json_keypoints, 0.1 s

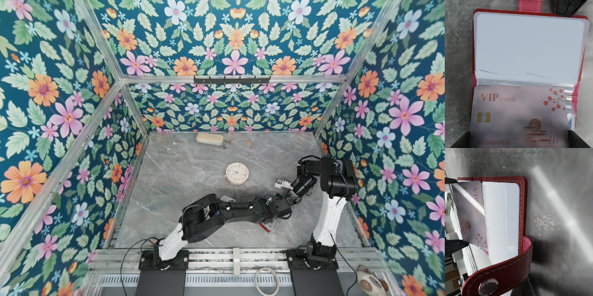R 232 -252 11, -47 63 -62, 46 -43 -78, 0. L 169 -140 32, 26 -22 -94, -67 -75 -2, 84. Camera -110 62 911, 62 0 -78, 0 -100 0
{"right": {"points": [288.2, -327.3, 85.4, 227.2, -247.9, 18.6, 236.3, -256.5, 3.0]}, "left": {"points": [137.7, -113.6, 144.8, 134.7, -178.4, 31.2, 204.3, -100.7, 32.9]}}

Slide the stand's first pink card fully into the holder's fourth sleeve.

{"right": {"points": [288.1, -327.4, 85.2, 227.0, -247.8, 18.6, 236.1, -256.4, 3.0]}, "left": {"points": [135.2, -116.3, 150.3, 139.8, -176.8, 38.5, 196.3, -114.2, 38.8]}}
